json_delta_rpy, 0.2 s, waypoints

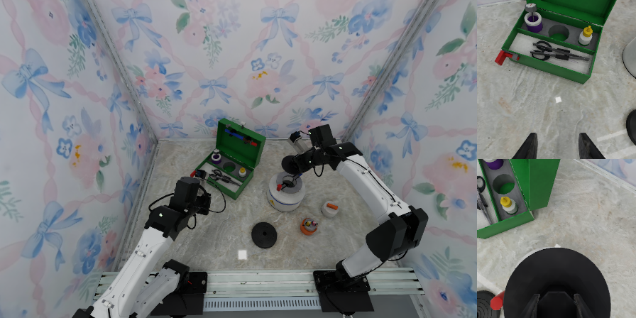R 396 -150 247, 46 32 -83, 56 -83 -1, 30. L 257 215 224, 66 -21 -72, -27 -96 3, 39. Camera -94 95 902, 61 -2 -79, -1 -100 1

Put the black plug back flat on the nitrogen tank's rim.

{"right": {"position": {"x": -25.0, "y": 4.2, "z": -8.8}, "rotation": {"roll": 0.5, "pitch": -2.2, "yaw": 2.1}, "grip": 0.25}, "left": {"position": {"x": 0.0, "y": 0.0, "z": -0.1}, "rotation": {"roll": 0.0, "pitch": 0.1, "yaw": 0.0}, "grip": 0.43}}
